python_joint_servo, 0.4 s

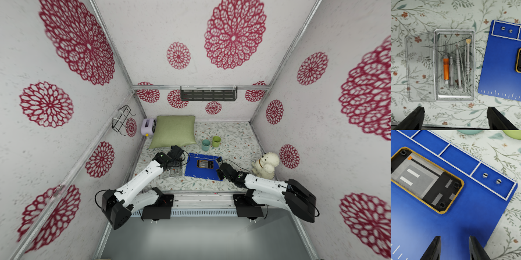R joints 51 64 18 -6 14 18, 201 -125 49, 59 31 -75, 47 -88 1, 32. L joints -37 64 55 -65 -13 -36, 197 203 157, 38 2 -93, 2 -100 -1, 73. Camera -127 64 887, 66 -1 -75, -1 -100 1
right.servo_j([0.889, 1.112, 0.320, -0.103, 0.248, 0.315])
right.gripper.move(0.032)
left.servo_j([-0.642, 1.111, 0.952, -1.131, -0.229, -0.630])
left.gripper.move(0.073)

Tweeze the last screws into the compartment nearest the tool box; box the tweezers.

left.servo_j([-0.647, 1.114, 0.957, -1.142, -0.229, -0.637])
left.gripper.move(0.075)
